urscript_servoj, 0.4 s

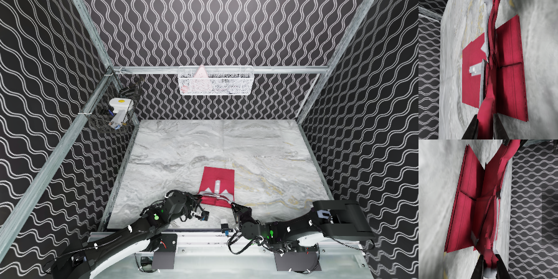R joints 88 79 9 36 51 -54, 141 -51 69, 80 49 -36, 38 6 92, 11. L joints -49 40 8 -1 1 66, 168 104 86, 54 -64 -55, -64 12 -76, 12. Camera -120 58 895, 62 0 -78, 0 -100 0
servoj([1.5299, 1.3853, 0.1577, 0.6286, 0.8970, -0.9372]) # right
rq_move(223) # right
servoj([-0.8541, 0.6928, 0.1454, -0.0224, 0.0130, 1.1442]) # left
rq_move(222) # left

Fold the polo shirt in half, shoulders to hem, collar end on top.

servoj([1.5299, 1.3853, 0.1603, 0.6286, 0.8901, -0.9372]) # right
rq_move(255) # right
servoj([-0.8541, 0.6928, 0.1445, -0.0224, 0.0130, 1.1442]) # left
rq_move(255) # left
